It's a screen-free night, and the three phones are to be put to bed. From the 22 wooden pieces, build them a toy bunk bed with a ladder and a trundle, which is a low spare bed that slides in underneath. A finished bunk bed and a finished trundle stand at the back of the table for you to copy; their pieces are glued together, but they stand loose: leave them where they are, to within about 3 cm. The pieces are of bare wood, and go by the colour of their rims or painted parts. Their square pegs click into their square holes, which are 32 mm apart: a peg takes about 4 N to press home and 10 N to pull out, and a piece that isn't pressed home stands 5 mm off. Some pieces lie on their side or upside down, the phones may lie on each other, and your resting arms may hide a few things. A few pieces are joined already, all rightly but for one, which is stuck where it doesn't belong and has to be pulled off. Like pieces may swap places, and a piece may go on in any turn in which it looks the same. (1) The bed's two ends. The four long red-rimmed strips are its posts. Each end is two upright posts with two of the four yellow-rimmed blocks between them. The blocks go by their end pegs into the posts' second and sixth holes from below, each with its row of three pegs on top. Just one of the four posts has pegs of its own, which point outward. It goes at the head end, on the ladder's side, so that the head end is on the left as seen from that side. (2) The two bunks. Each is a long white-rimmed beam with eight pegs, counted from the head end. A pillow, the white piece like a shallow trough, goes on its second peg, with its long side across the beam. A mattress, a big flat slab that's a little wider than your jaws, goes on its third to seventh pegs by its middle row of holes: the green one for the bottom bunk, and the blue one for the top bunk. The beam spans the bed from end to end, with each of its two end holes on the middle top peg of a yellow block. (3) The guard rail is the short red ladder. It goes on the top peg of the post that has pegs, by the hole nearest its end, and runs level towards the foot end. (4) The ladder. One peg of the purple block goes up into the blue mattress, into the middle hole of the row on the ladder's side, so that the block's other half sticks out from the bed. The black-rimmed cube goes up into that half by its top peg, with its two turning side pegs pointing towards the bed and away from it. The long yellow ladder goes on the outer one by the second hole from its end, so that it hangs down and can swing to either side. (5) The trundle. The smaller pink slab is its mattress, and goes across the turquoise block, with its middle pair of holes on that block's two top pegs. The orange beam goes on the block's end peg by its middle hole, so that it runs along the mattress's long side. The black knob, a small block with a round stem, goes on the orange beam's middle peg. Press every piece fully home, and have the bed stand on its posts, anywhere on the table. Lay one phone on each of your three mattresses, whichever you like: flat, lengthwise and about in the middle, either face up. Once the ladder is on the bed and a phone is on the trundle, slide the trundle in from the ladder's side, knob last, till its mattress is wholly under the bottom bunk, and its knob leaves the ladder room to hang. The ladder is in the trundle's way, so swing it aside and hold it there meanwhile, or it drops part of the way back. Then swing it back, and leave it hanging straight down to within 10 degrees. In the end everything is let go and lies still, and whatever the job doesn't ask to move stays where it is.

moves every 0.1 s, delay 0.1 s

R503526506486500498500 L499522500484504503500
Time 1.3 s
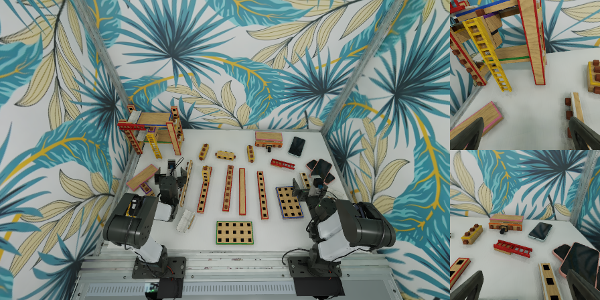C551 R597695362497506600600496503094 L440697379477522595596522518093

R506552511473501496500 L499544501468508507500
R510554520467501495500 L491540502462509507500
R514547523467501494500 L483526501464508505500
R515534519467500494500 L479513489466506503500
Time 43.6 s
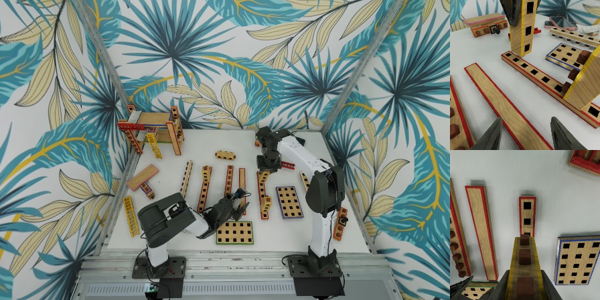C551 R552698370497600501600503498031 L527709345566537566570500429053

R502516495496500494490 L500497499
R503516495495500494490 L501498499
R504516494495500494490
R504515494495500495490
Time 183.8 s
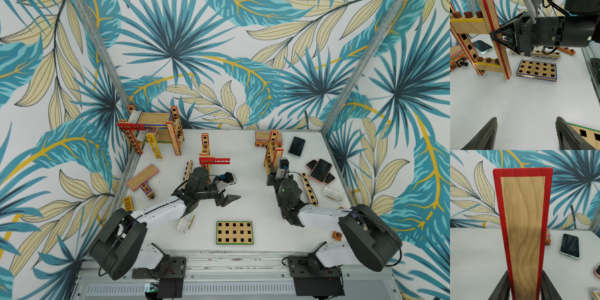C551 R562683373501510599600495499031 L518684344591534524526500403064

R502487495510500505490
R502486495508500504490
R501485495508500504490
R501485496508500504490
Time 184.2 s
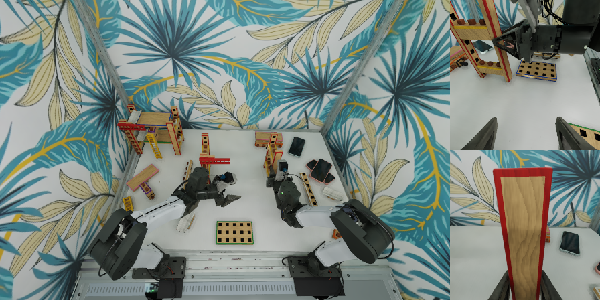C551 R562684373502509600600496499031 L518684344591534524526500403064

R501485496508500504490
R501485496508500504490
R500484498507500503490
R500484499507500504490
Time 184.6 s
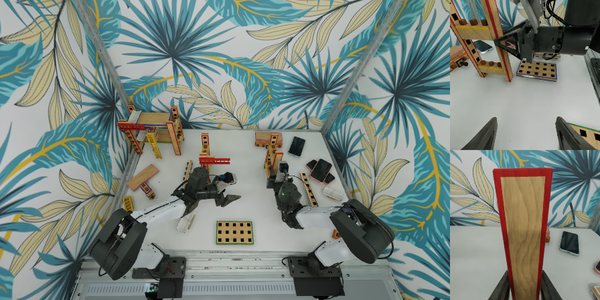C551 R563684372501507600600496499031 L518684344591534524526500403064

R500485500506500504490
R500487500505500504490
R500491500503500502490
R500494500
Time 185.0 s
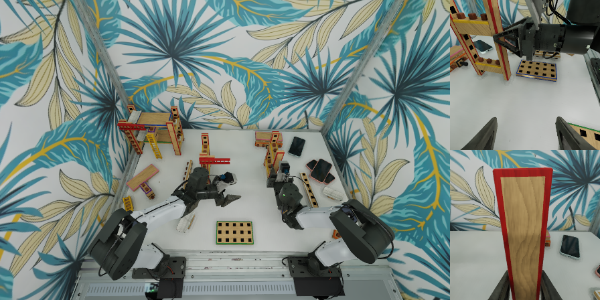C551 R563681372501503600600499499031 L518684344591534524526500403064

R500496500
R500497500
R500497500
R500497500
R500497500
hold
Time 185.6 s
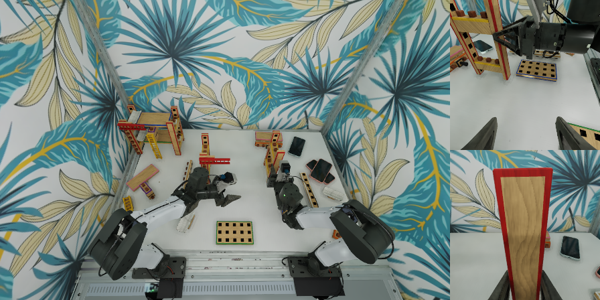C551 R563680372501502600600499499031 L518684344591534524526500403064

hold
hold
R499502501
R499502501
hold
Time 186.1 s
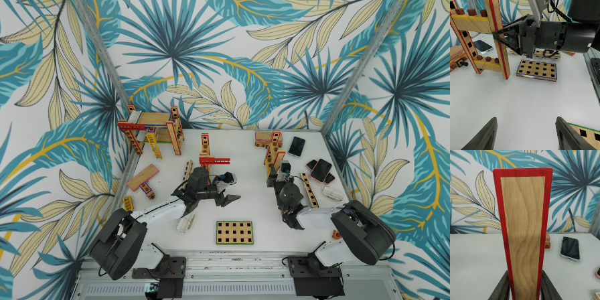C551 R563680372501502600600499499031 L518684344591534524526500403064

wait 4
R499500501502500502490
R498500501504499503490
R498504501504499503490
R499506500504499503490
R500504498503500503490
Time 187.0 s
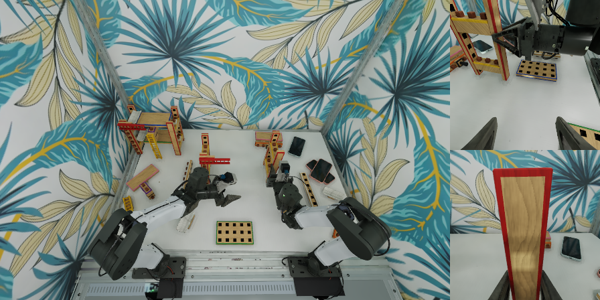C551 R562682373501501600600500499031 L518684344591534524526500403064

R501505497502500502490
R502507497501500501490
R502512497499500500490
R502515496
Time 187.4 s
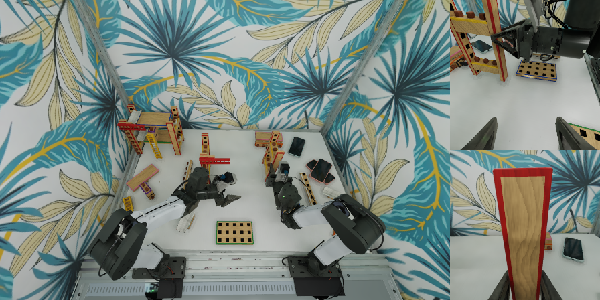C551 R562682373501499600600501499031 L518684344591534524526500403064

R503515496497500499490
R503513496
R502510496
R502509496
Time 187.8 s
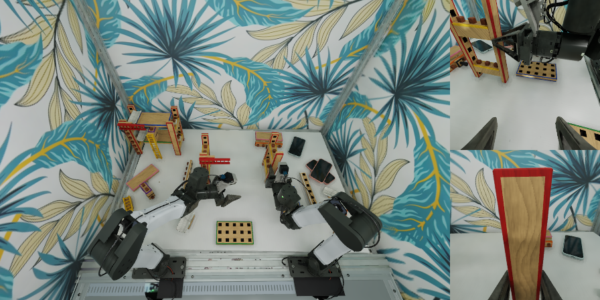C551 R562684373501501600600500499031 L518684344591534524526500403064

R503508496
R502507496
R502507496
R502506497
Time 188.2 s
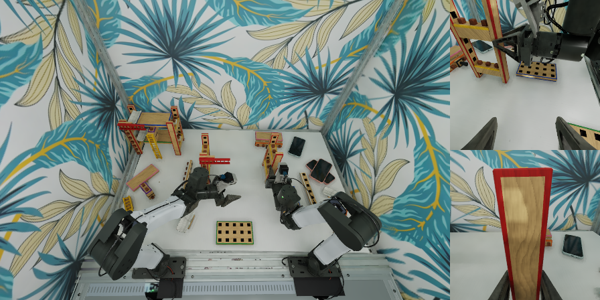C551 R562685373501502600600500499031 L518684344591534524526500403064

R501504498
hold
hold
hold
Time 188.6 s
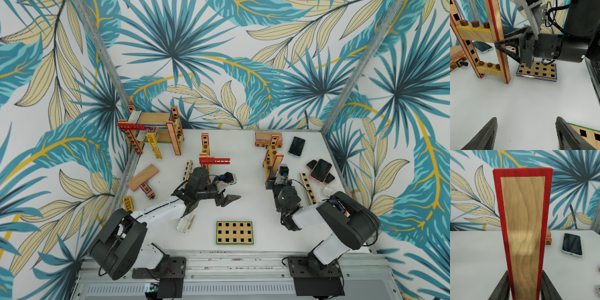C551 R562686372501501600600500499031 L518684344591534524526500403064

hold
R500501500500500500523
R500501500500500500523
R500501500500500500521
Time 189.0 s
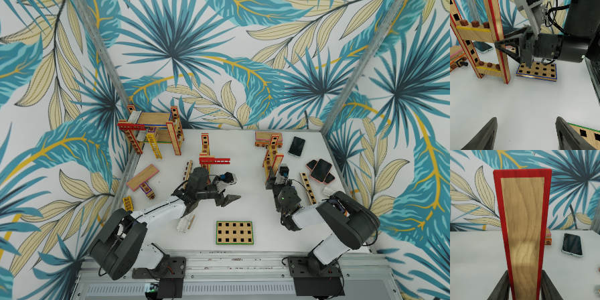C551 R562684372501499600600502499052 L518684344591534524526500403064

R500507500497500498500
R500510500496500497500
R500510500496500497500
R500509500496500497500
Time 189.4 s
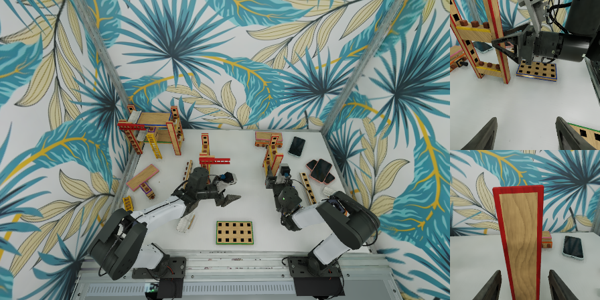C551 R562684372501499600600502499052 L518684344591534524526500403064

R500508500497500498500
R500506500
R500503500
hold
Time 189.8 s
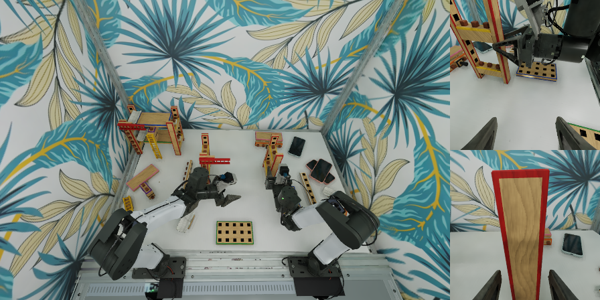C551 R562686372501501600600500499052 L518684344591534524526500403064

hold
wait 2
R502499491500502500500 L485519498487494510500
R504499481499504499500 L470538496473487520500
R503497472500504500500 L457538492468482525500
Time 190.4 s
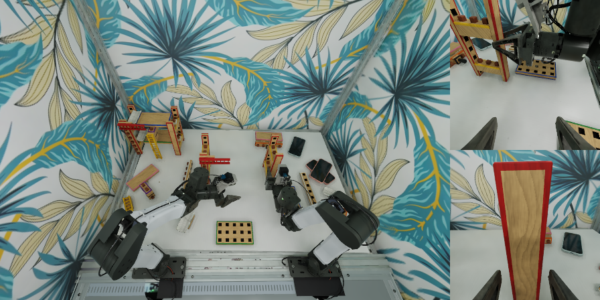C551 R562688370501504600600499499052 L516688343588542523528494404064

R504491468502503501500 L449529489468479525500
R504491469502502502500 L445518480471479525500
R505494471502500501500 L443513474471480525500
R505495482 L442512469471480525500
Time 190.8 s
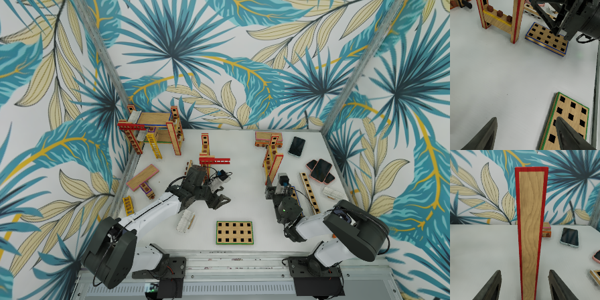C551 R561687359499503600600499501052 L503692341571566524549478415064

R506496492 L441512465471480526500
R505494499502502501500 L442511463472480527500
R503493500502502501500 L443508462472481527500
R503493500502502501500 L445504464473481528500
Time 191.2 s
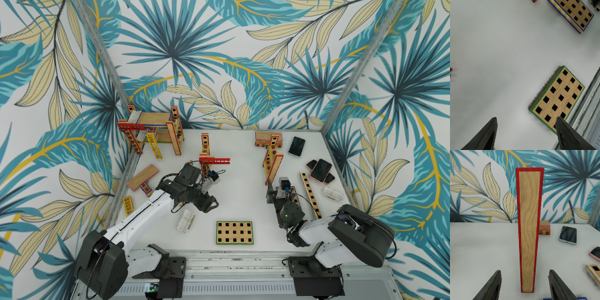C551 R561688357499504600600498501052 L489693334550585516568473432064

R503493500502502501500 L446502465474482528500
R502493500 L449501467474483530500
R501495500 L450501469473484531500
R500497500 L454499477474485530500
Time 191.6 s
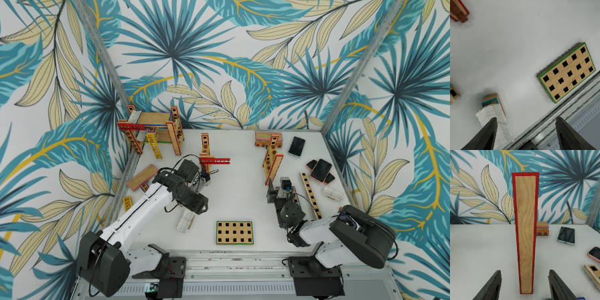C551 R562687357501503600600499499052 L477691328526596503583479448064

R500498500 L458495483477486529500
R499498500 L464496488481489526500
R499498500 L468498489484491523500
R499498500 L473504491488493519500
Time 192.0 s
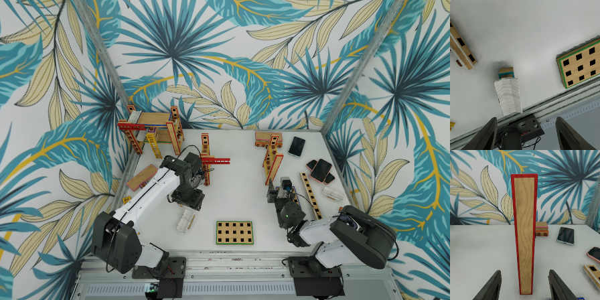C551 R562686357501503600600499499052 L470690328506599489591490460064

L477509494490494516500
L483517495493495512500
L486523495495496509500
L486528485494497508500
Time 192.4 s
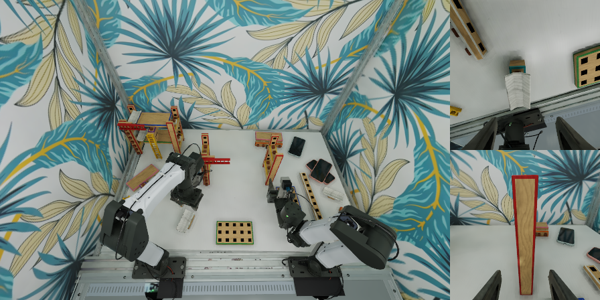C551 R562686357501502600600499499052 L467693329497599484593496464064

L484532476491498509500
L486523479492499508500
L489512486495499506500
L491505492497499505500
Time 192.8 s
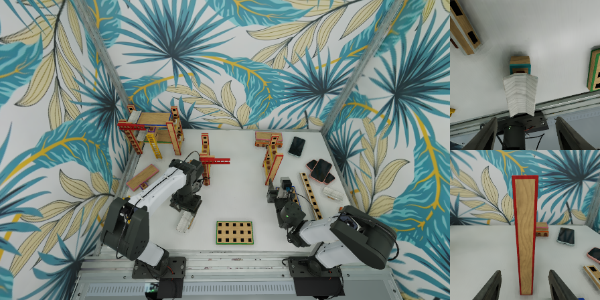C551 R562686357501502600600499499052 L465700325494598479594498465064

L491504491497499505500
L490504490496500505500
L490503489496500505500
L491502490496500504500
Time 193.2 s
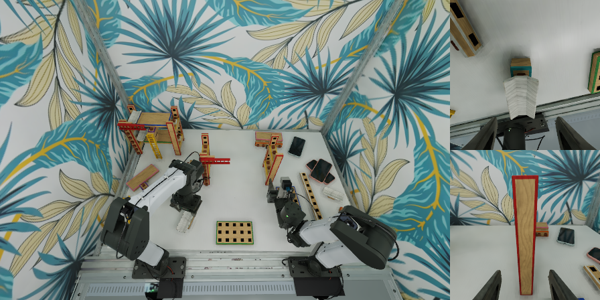C551 R562686357501502600600499499052 L465701325493597479594499465064

L494500492497500503500
L496499494497500502500
L497499495
L498499497
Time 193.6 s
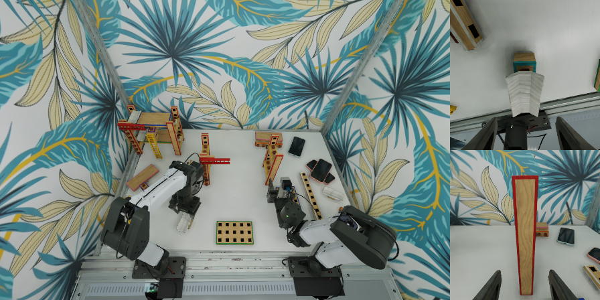C551 R562686357501502600600499499052 L463701323491597477594501465064

hold
hold
hold
hold
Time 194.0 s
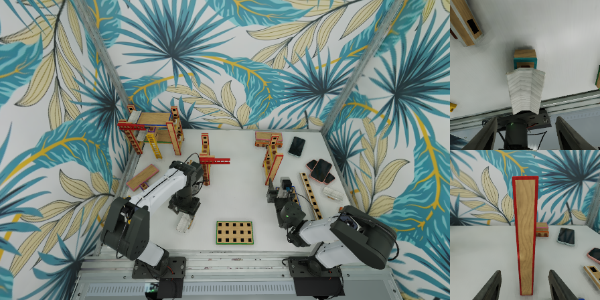C551 R562686357501502600600499499052 L463701323490597476594501465064

hold
L502508503502500499500
L503516505504500499500
L503515506504500499500
L503516507505500498500
L503515508505500498500
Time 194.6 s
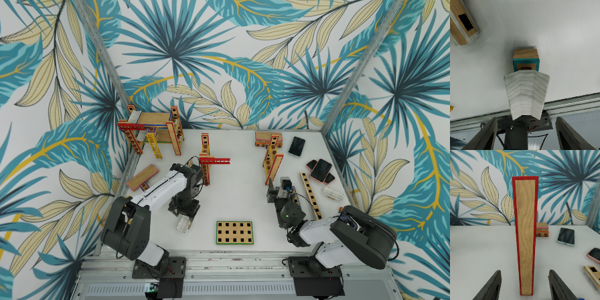C551 R562686357501502600600499499052 L462705322490596476594501465064

L503515505504500499500
L503512505504500499500
L502510504503500499500
L501509502
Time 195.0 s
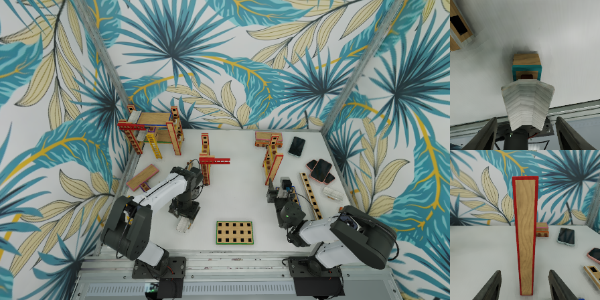C551 R562686357501502600600499499052 L462709321490597476594501465064

L501508501501500500500
L501508500
L501507501
L501506502
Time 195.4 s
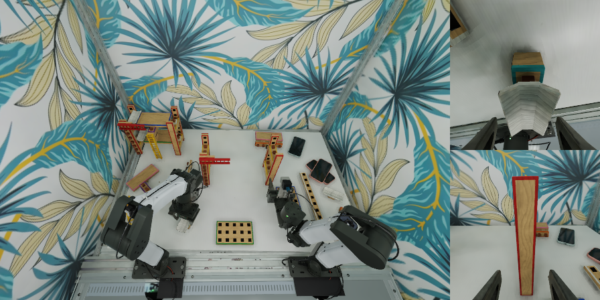C551 R562686357501502600600499499052 L461711319489596474594501465064

L503503505
L503502506
L503501506
L503501505
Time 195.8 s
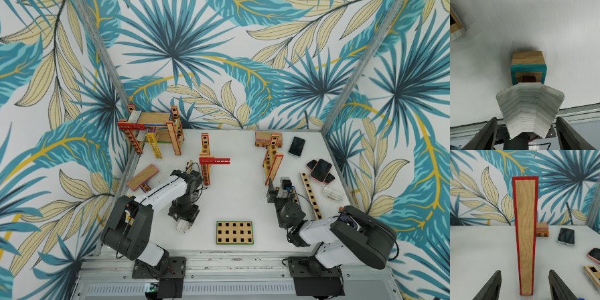C551 R562686357501502600600499499052 L461711319489596475594501465064

L503501504
L502501503501500500460
L501500502500500500460
L501500501500500500460
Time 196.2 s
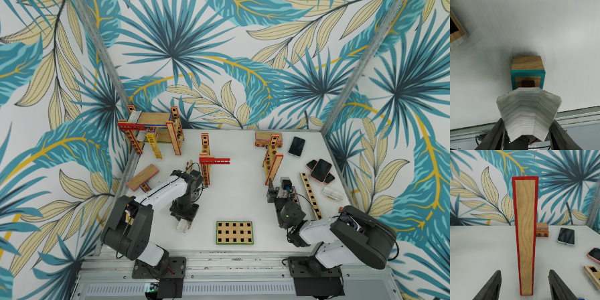C551 R562686357501502600600499499052 L462711320490597476594501465043

L501500501500500500460
L501500501500500500460
L501500501500500500460
hold
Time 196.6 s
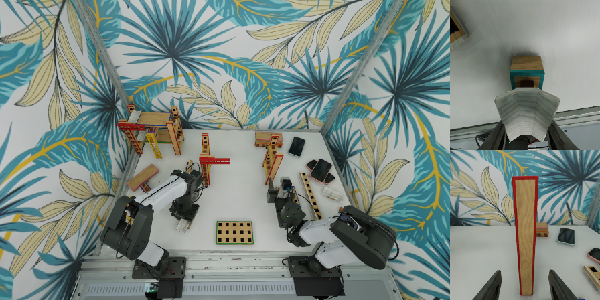C551 R562686357501502600600499499052 L462711320489597476594502465043

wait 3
L498489498498500500490
L496478495496500501490
L500472497498501498490
L503472497498503496490
L514475504504505488490
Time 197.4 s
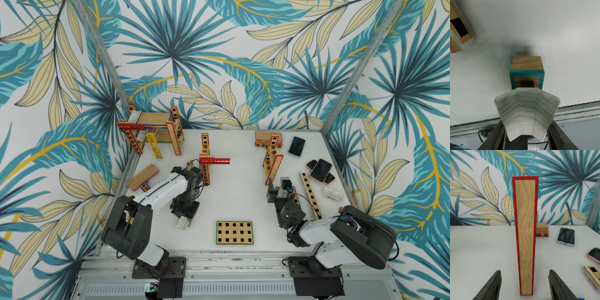C551 R562686357501502600600499499052 L463707322490597477594502465043

L524476513509508481490
L534480519513512474490
L542486524516515470490
L545489526519517468490
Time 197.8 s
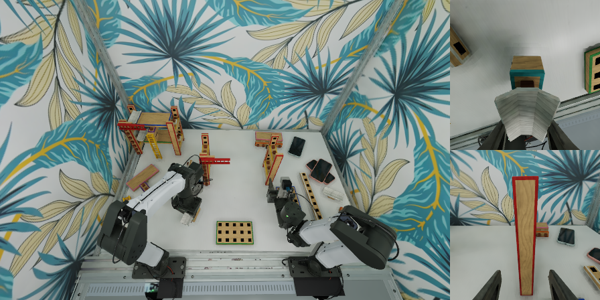C551 R562686357501502600600499499052 L470702326505599485589488457043

L545488527521519466490
L544486525522520467490
L543483524523521467490
R476507503497485493500 L542479524525522468490
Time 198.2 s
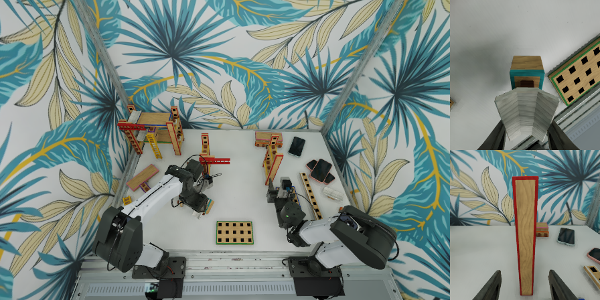C551 R562686357501502600600499499052 L481701332531595498575474439043

R453514506493470486500 L540476523527522469490
R440514507492462483500 L538471521530522470490
R438512504492459482500 L536467520531523470490
R441510498493459483500 L533462518533523472490
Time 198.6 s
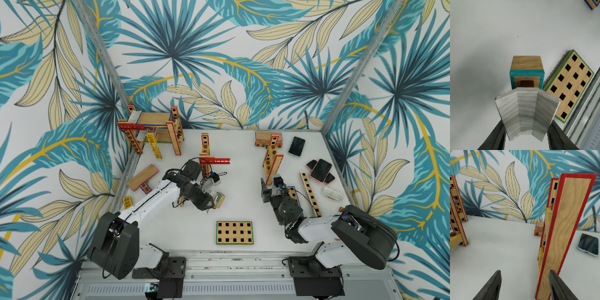C551 R548686360474507596596490527052 L491698337554584508555472421043

R444509492494459483500 L531459518534523472490
R449510486494459484500 L528456514536522474490
R455510482495459484500 L525453512537522475490
R462509477496459484500 L521451509538521476490
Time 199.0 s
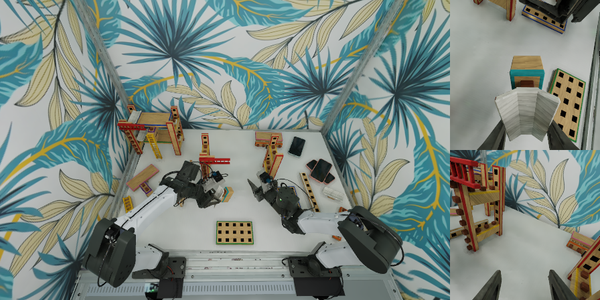C551 R533686359442516580578480560052 L499691340573567515534485407043

R467507474497459484500 L519449507540521477490
R473505468499458484500 L515448504541520479490
R479503463500457485500 L512446502543519480490
R489498458502456488500 L507446502542516482490
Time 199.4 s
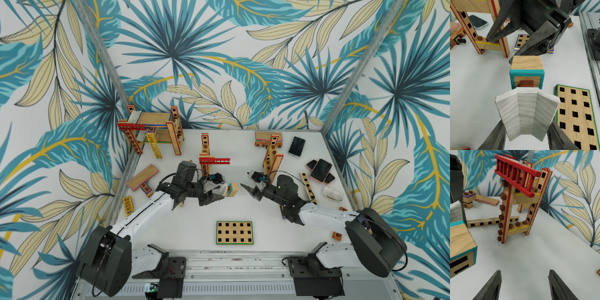C551 R525683354420525554547471583052 L503682341585548520517510402043

R496494454503456490500 L502447501541513484490
R506485456505459495500 L499455498535510487490
R512478458505461499500 L497463495529508490490
R516469469507469502500 L498472494521506492490
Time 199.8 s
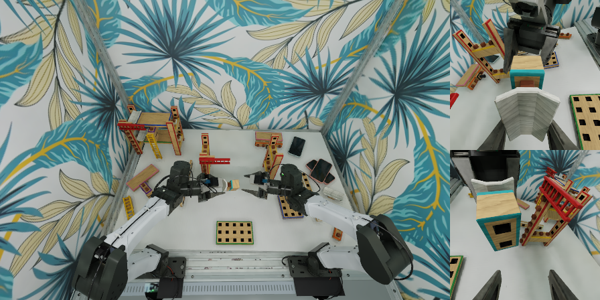C551 R525677347407527525513462591052 L503672342592532524511535407043

R516462478508476505500 L498479496515505494490
R504465484508483506500 L499483497511504495490
R493470488507488506500 L498485498510503496490
R481492485501489503500 L498486497509502496490
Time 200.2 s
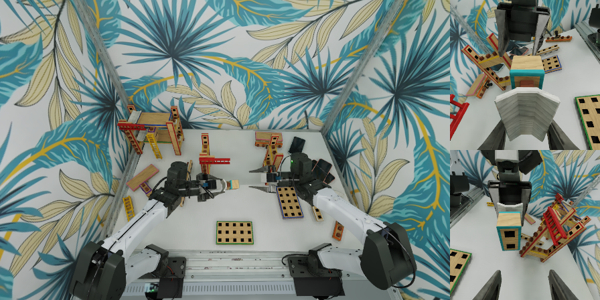C551 R528664345403520513501451587052 L503670341593529524510541409043

R474508483497489501500 L498486497508502496490
R480513487495491500500 L499488498507502497490
R490512495495496500500 L500491499505502498490
R498507499495499500500 L500496500
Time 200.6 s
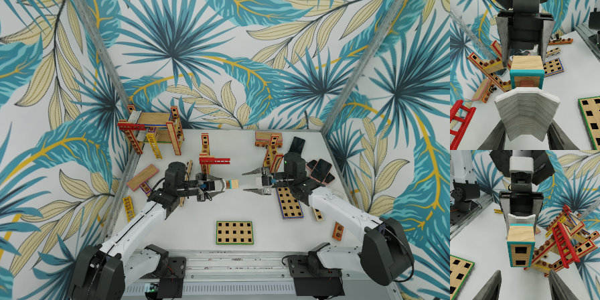C551 R521665341402519504494450586052 L503667341594525524510546412043

R500506499496499500500
R500507498495499499500
R500508498495499499500
R500508498495499499500
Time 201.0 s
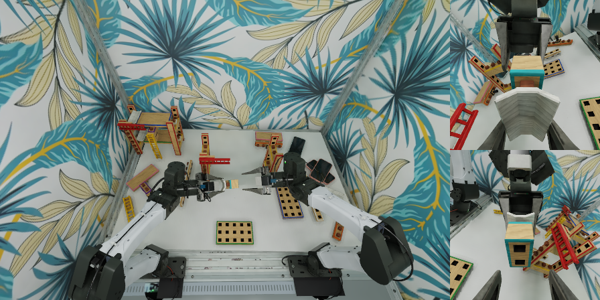C551 R521664341402519505495450586052 L503667341594524523510547412043

R500507498495499499500
R500506497496499499500
R501505497
R501504498
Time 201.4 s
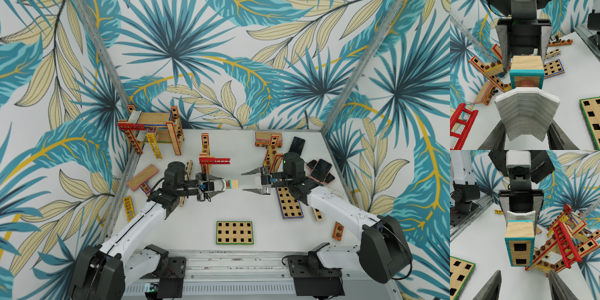C551 R521665341402519504494452588052 L503667341594524523510547412043

R501503498
R500502499
hold
hold
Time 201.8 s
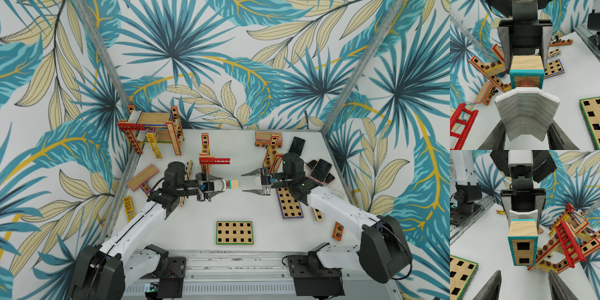C551 R521666340402520503493454588052 L503667341594524523510547412043

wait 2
R493500504502502501500
R487500507503503501500
R487499507503503501500
R486498508503504501500
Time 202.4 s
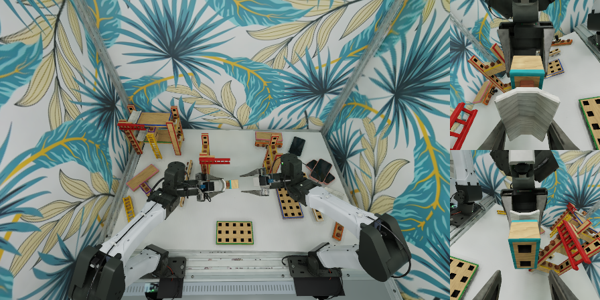C551 R519667340402520502493455589052 L503667341594524523509547412043

R487496508504504501500
R487497506504504501500
R488497505503503501500
R490497505503502501500
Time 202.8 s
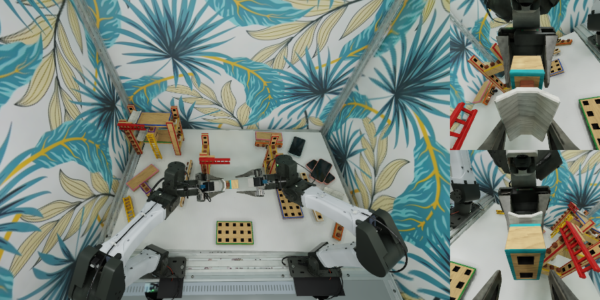C551 R515668340402520503493454589052 L503667341594524523509547412043

R491498504503502501500
R491498503503501501500
R491497503503501501500
R493496503503501501500
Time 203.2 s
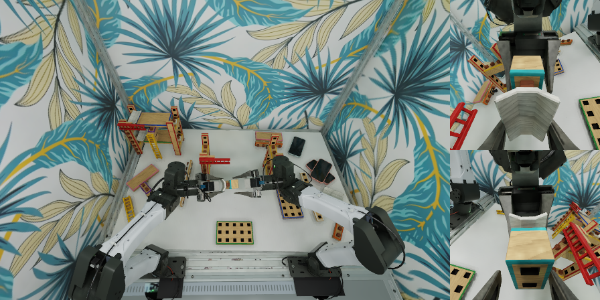C551 R513670340402521502492455589052 L503667341594524523510547412043

R495495505503502501500
R497493505503502502500
R497492506503502502500
R497493505503502502500
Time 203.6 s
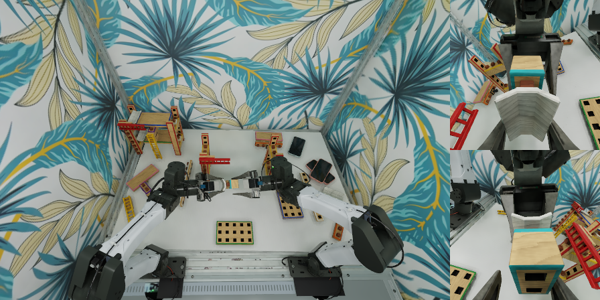C551 R512670340402521502492455589052 L503667341594524523510547412043

R498493505503502501500
R498494504503502501500
R498494503503501501460
R499494502502500501460
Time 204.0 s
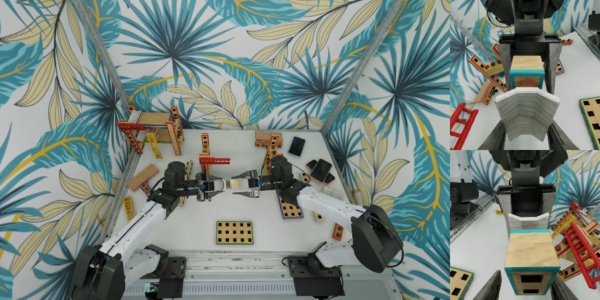C551 R512670341402521504494454588035 L503667340594524523509547412043

R499495501502500501465
R499496500501499501470
R499496500501499501470
R499496500501499501470
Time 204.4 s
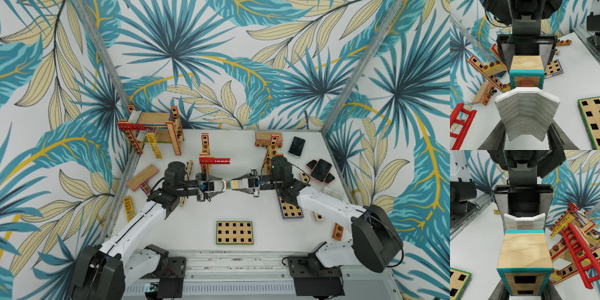C551 R512669341402521504494453588031 L503667340594524523509546412043

R500496500
R500497499
R500497499
R500497499
R500497499
R500497499
R500498499
